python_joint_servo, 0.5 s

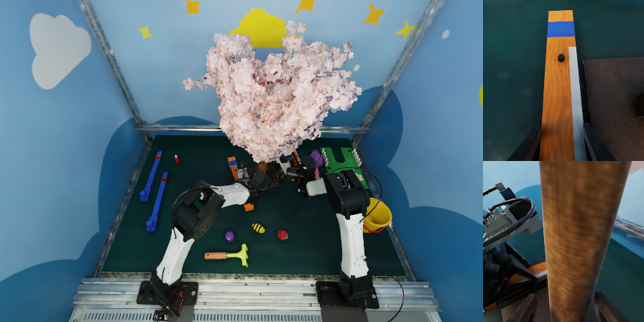R joints 16 135 71 57 -61 -8, 477 -51 89, 28 96 -7, 96 -28 5, 56. L joints -41 125 80 -14 -41 -48, 438 60 29, 74 23 -64, 30 -95 0, 36. Camera -126 62 870, 64 0 -77, 1 -100 1
right.servo_j([0.284, 2.348, 1.231, 0.995, -1.064, -0.147])
right.gripper.move(0.056)
left.servo_j([-0.722, 2.175, 1.395, -0.249, -0.717, -0.837])
left.gripper.move(0.036)

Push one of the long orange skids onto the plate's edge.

right.servo_j([0.309, 2.365, 1.262, 0.980, -1.016, -0.132])
right.gripper.move(0.057)
left.gripper.move(0.000)
